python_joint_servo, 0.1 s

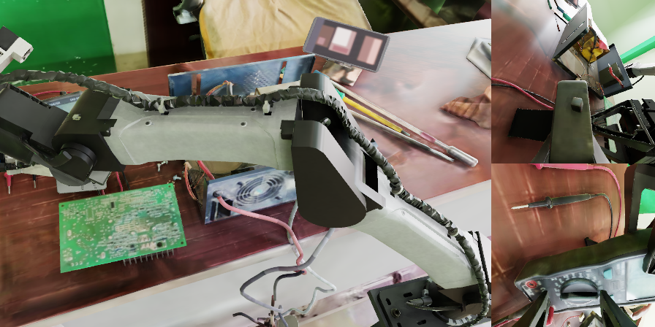R joints 65 149 132 -46 34 -32, 339 100 64, 67 11 -73, 74 -7 67, 51. L joints -14 129 88 -29 71 20, 403 139 93, -12 -94 -31, -67 -15 73, 29. Camera -81 3 573, 55 -25 -80, -26 -96 12
right.servo_j([1.133, 2.593, 2.303, -0.797, 0.595, -0.564])
right.gripper.move(0.051)
left.servo_j([-0.236, 2.258, 1.532, -0.508, 1.240, 0.352])
left.gripper.move(0.029)

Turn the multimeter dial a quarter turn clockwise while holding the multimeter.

right.servo_j([1.132, 2.592, 2.306, -0.783, 0.600, -0.578])
right.gripper.move(0.050)
left.servo_j([-0.236, 2.258, 1.532, -0.508, 1.241, 0.351])
left.gripper.move(0.024)
